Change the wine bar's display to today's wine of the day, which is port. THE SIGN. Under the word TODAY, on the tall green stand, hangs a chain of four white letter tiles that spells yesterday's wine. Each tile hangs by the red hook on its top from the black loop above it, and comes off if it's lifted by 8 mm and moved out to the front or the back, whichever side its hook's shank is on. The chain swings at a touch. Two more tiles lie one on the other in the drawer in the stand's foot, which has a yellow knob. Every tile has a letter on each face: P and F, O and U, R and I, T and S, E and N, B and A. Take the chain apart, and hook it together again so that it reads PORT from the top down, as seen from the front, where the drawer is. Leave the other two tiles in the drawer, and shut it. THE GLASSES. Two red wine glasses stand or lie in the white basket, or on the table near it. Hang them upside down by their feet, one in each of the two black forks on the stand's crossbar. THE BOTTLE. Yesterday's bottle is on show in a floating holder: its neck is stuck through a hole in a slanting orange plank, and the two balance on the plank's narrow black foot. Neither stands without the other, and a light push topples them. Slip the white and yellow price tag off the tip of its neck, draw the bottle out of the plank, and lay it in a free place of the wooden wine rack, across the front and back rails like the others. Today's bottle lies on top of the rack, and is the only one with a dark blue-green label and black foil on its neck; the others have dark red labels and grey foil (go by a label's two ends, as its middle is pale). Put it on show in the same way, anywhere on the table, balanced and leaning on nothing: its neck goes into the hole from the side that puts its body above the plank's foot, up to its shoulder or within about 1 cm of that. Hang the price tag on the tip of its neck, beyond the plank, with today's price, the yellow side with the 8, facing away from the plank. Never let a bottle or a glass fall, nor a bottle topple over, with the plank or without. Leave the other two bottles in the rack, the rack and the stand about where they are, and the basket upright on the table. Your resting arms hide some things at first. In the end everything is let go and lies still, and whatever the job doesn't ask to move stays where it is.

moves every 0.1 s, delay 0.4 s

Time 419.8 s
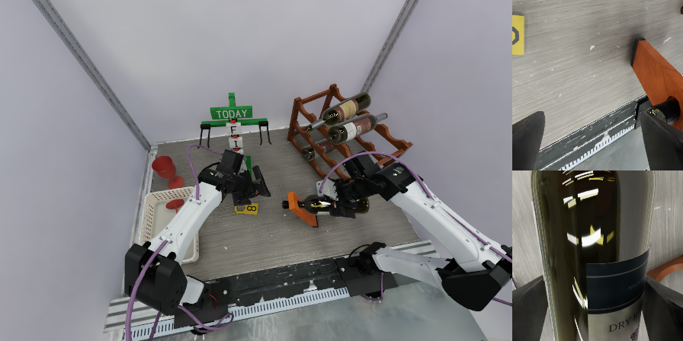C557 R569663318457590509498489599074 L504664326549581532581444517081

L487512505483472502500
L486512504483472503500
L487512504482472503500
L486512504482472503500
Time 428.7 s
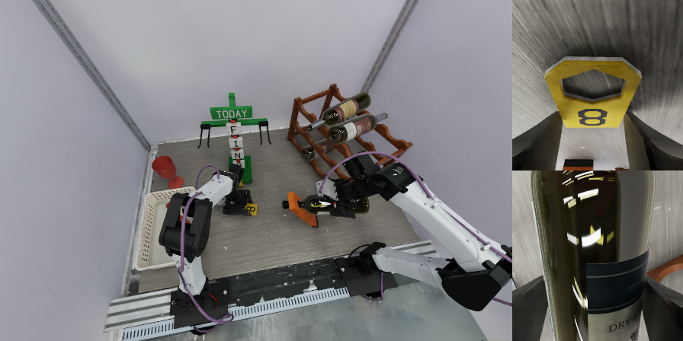C557 R569663318457590509498489599074 L493702328516599496507503600051

L508468508518525486500
L507470508520526485500
L508472508521526485500
L509473507522527485500
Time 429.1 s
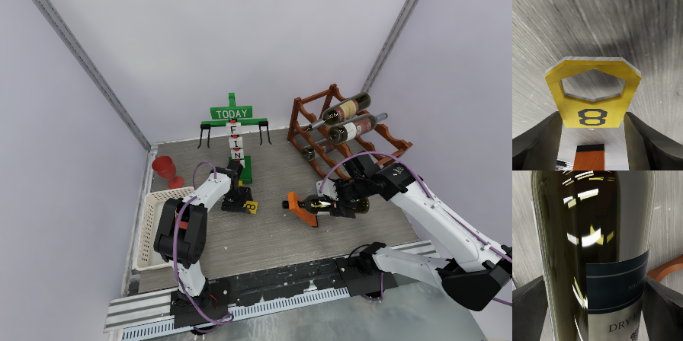C557 R569663318457590509498489599074 L494695328519598502521494598051

L510473508523527485500
L510473509524527485500
L509473509524527485500
L509472509525528485500
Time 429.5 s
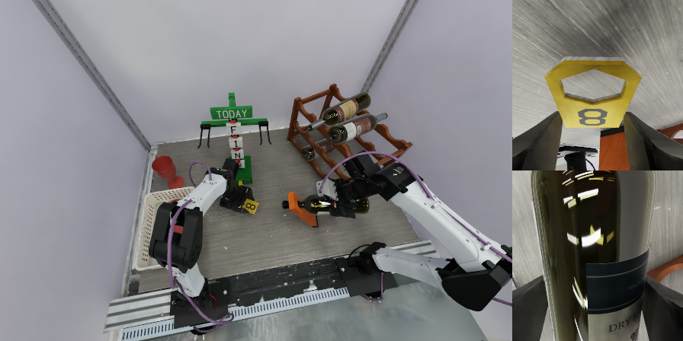C557 R569663318457590509498489599074 L494692328528596507540482590051

L509472509526528485500
L510471507527528486500
L510470507527527486500
L510469507528527486500
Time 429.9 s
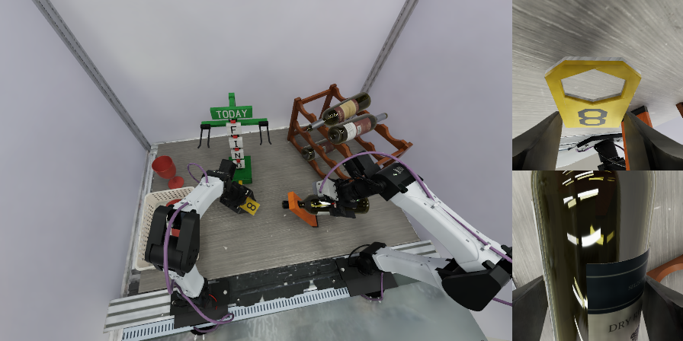C557 R569663318457590509498489599074 L495691328538592512556467576051

L510469507528527486500
L509470507529526486500
L509470506530526486500
L509469506530526486500
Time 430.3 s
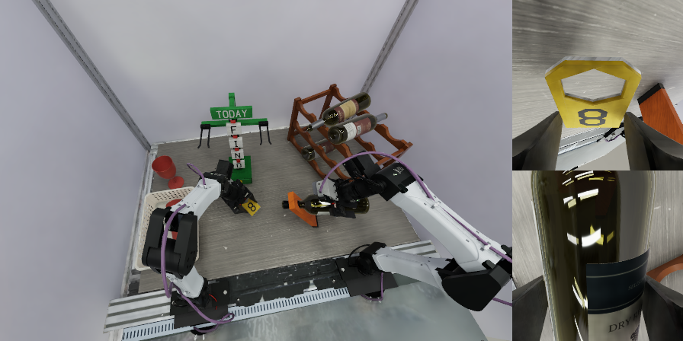C557 R569663318457590509498489599074 L496689327548586515568452556051

L509468506531526486500
L509468506532526486500
L509468504532526486500
L509468504532526486500
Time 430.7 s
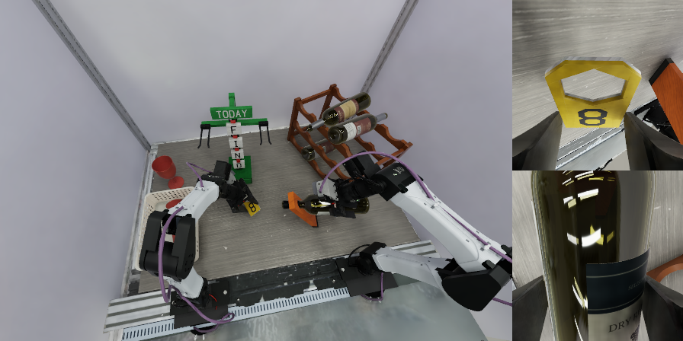C557 R569663318457590509498489599074 L497688326557580518574440532051

L509468504533525486500
L509468504534525486500
L508468503534525486500
L508467503535525486500
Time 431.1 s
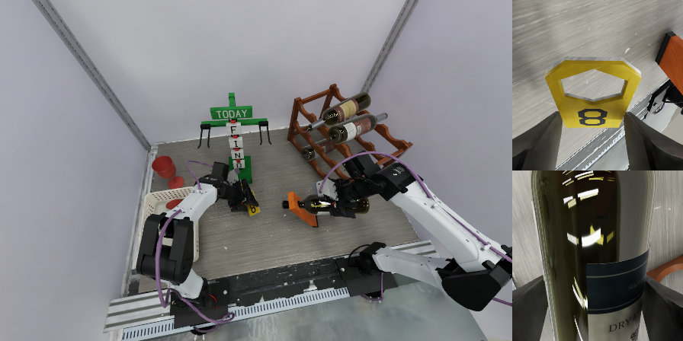C557 R569663318457590509498489599074 L498686326566573519573432506051

L508467503535524486500
L508468501535524486500
L508468501535524486500
L508468501536523485500
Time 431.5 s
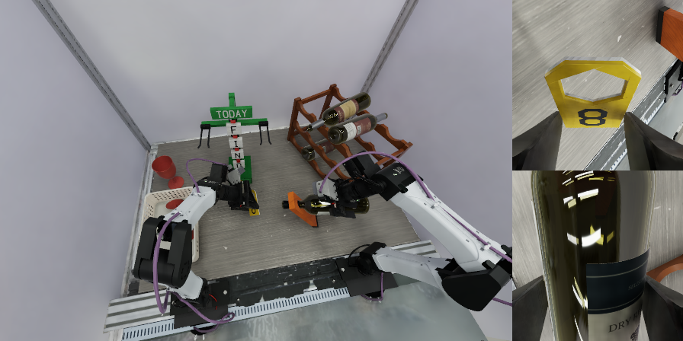C557 R569663318457590509498489599074 L500684325574565519568430479051

L508468500536523485500
L508468499537523485500
L508467499537523485500
L507467499537522485500
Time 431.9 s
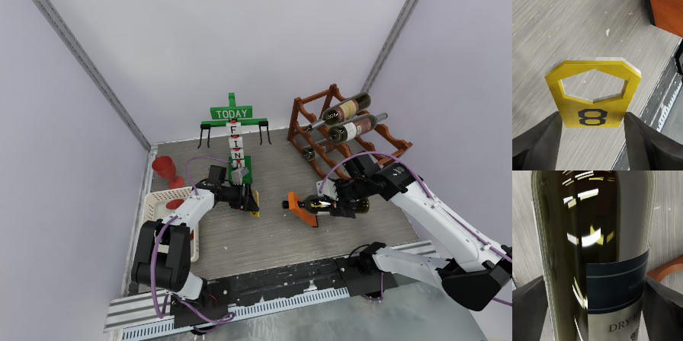C557 R569663318457590509498489599074 L501682323580557517558433453051

L507467498537522484500
L507468497537521484500
L507468495537521484500
L507468494538521484500
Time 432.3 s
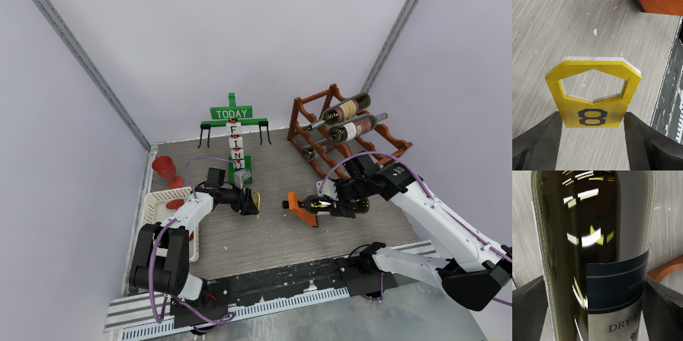C557 R569663318457590509498489599074 L502681322586548514544443431051

L508468494538521483500
L508468494538520483500
L510469493536519483500
L511469493535518483500
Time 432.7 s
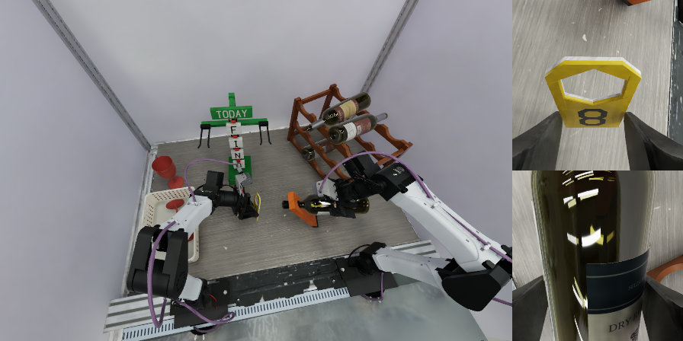C557 R569663318457590509498489599074 L503679319592539510526460412051

L515470494531516484500
L519470495527514486500
L525471496521511487500
L531471497517509489500
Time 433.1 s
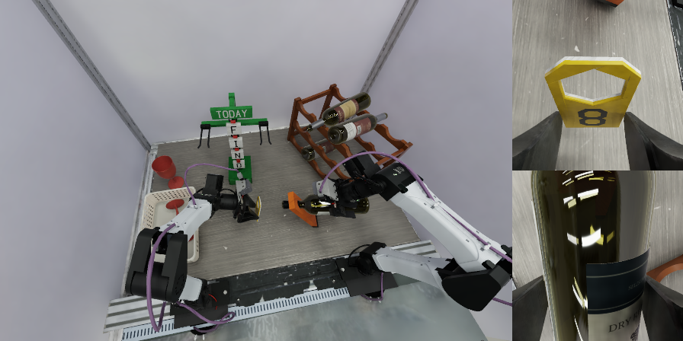C557 R569663318457590509498489599074 L505678318595531505512480403051

L532471499513507490500
L528471501511505491500
L523474504510503492500
L518478504509502493500
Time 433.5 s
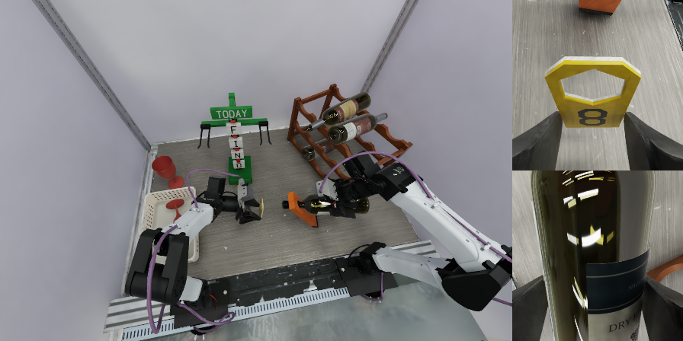C557 R569663318457590509498489599074 L509678317596527503505491401051

L514481503508502494500
L512483502507503495500
L511485501506503495500
L512487501506503496500
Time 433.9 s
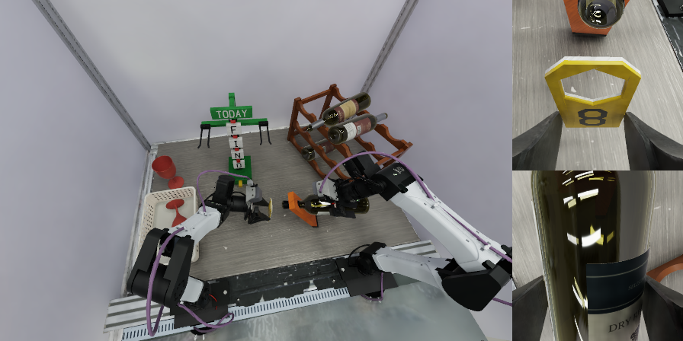C557 R569663318457590509498489599074 L517675317597523501503494400051

L513487501506503496500
L510488501506503496500
L507487502506503496500
L505486503506503495500
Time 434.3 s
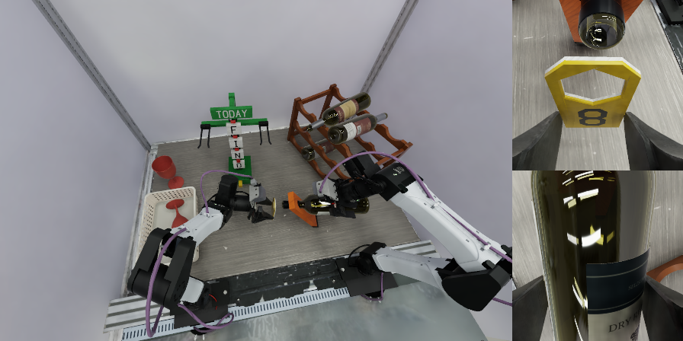C557 R569663318457590509498489599074 L520674317597522502503495400051

L504486503506503495500
L504486502506503495500
L504486502506503495500
L503487501506503496500
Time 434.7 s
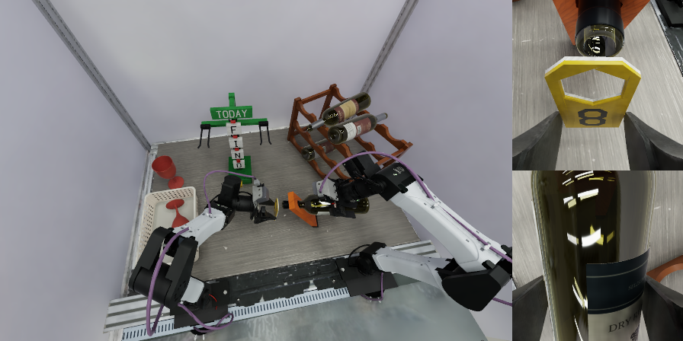C557 R569663318457590509498489599074 L521674317597523502503495400051

L502489499504503497500
L502492498503503497500
L501493498502503498500
L501494499502502498500
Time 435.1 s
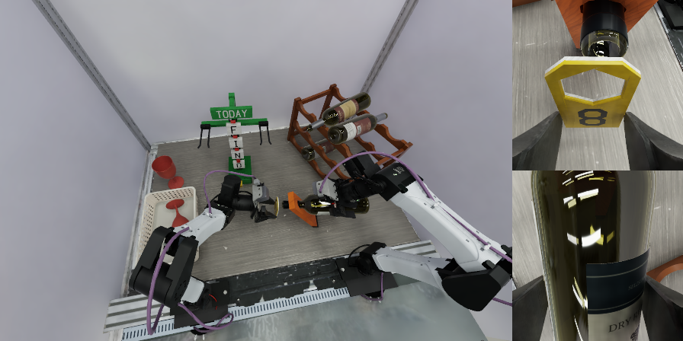C557 R569663318457590509498489599074 L522673318598521503503498400051

L500496499
L500497500
hold
hold
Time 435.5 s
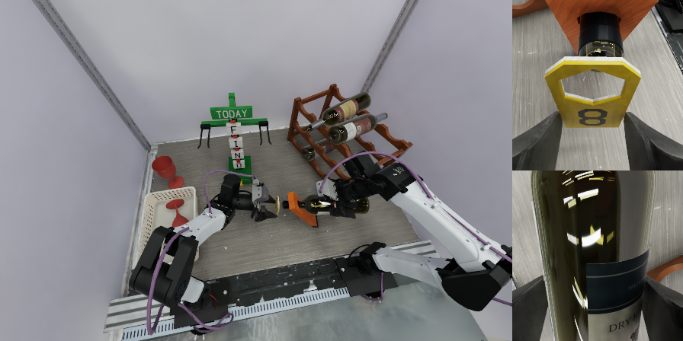C557 R569663318457590509498489599074 L522671317598519500501500400051

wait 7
L501499501
hold
L502500501
L502500501
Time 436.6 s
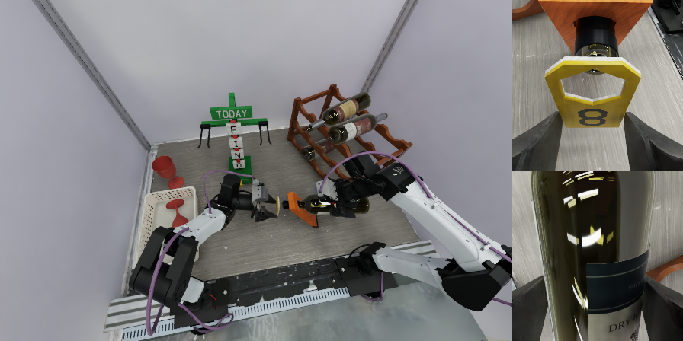C557 R569663318457590509498489599074 L522671317598518500500501400051

L502500501
L502500501
L502500501
L502500501
L502501502
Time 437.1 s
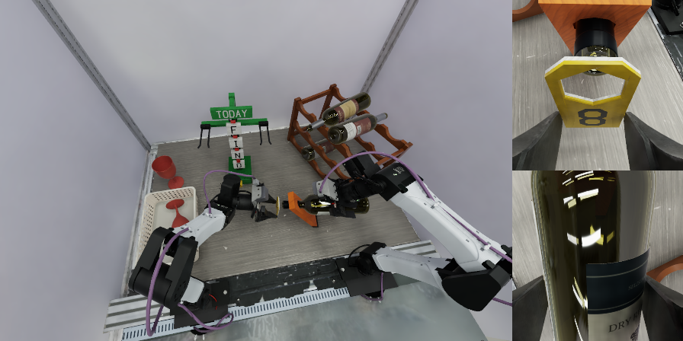C557 R569663318457590509498489599074 L522671317598518500500500400051

L502500502
L502500501
L502500501
hold
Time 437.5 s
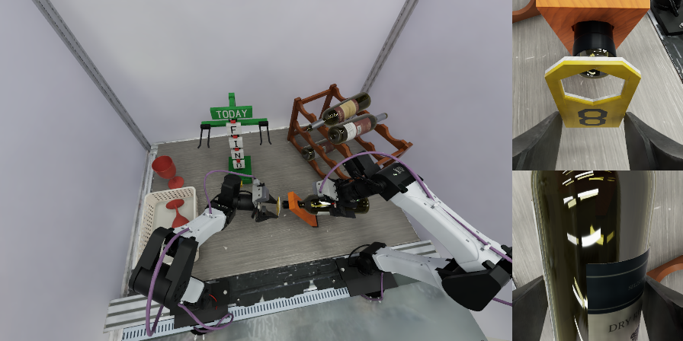C557 R569663318457590509498489599074 L523670317598518500500500400051

L502500501
hold
L502500500
hold
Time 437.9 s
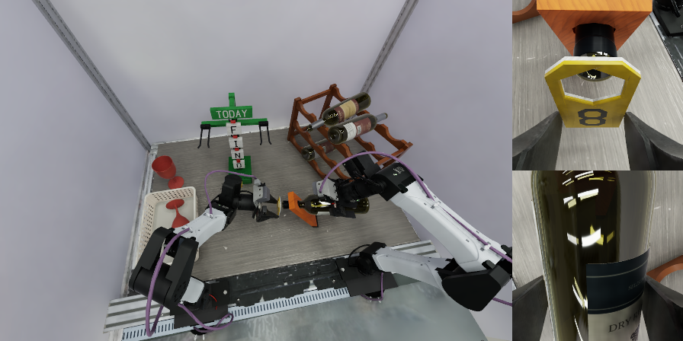C557 R569663318457590509498489599074 L524670317598519500500501400051

L502500500
hold
hold
L502501501
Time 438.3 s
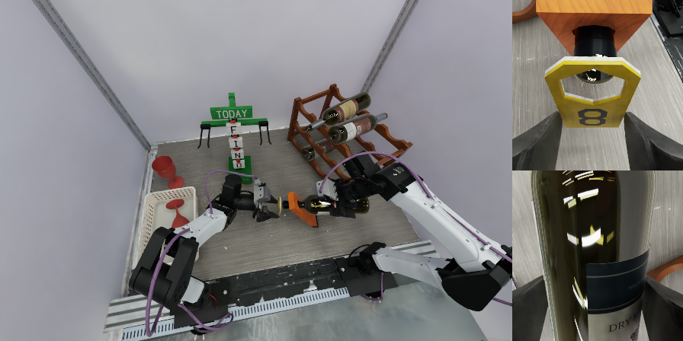C557 R569663318457590509498489599074 L524670317598519500500501400051

L502500501
L502500500
L502501500
L502501501
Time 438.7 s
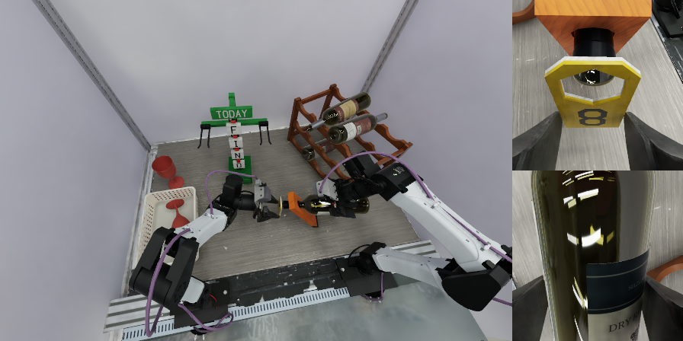C557 R569663318457590509498489599074 L524670317598519500500501400051

L502501501
L502501501
L502502501
L502502501
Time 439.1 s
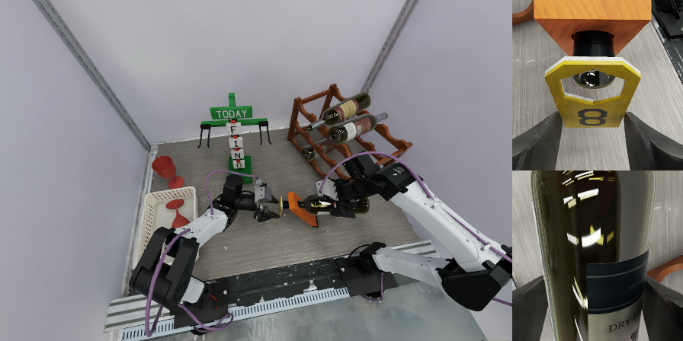C557 R569663318457590509498489599074 L525670317598518500500501400051

L502502501
L502503501
L502503500
L502504500
L502504500
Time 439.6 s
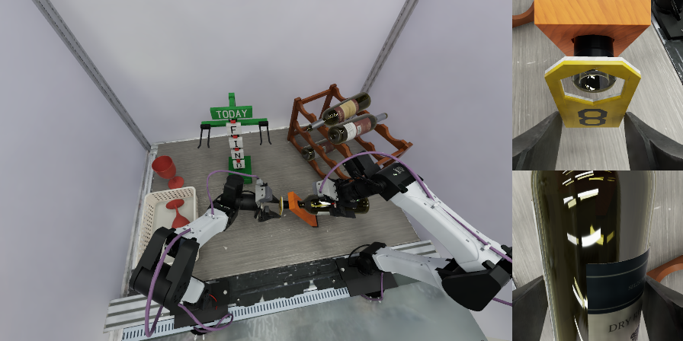C557 R569663318457590509498489599074 L525670317598518501500501400051

L501504500
L501503500
L501503500
L502503500
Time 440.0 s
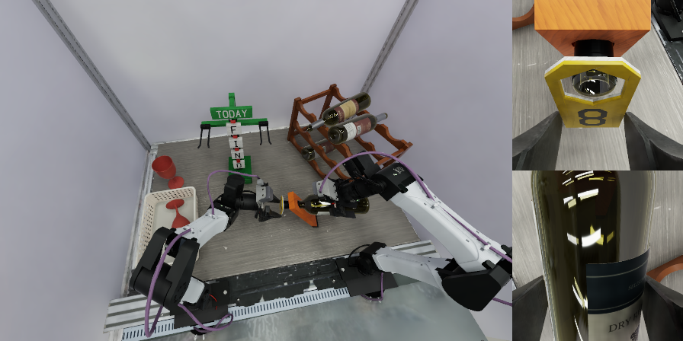C557 R569662318457590509498489599074 L526669317598518501500502400051

L502503500
L502502500
hold
L502500501
hold
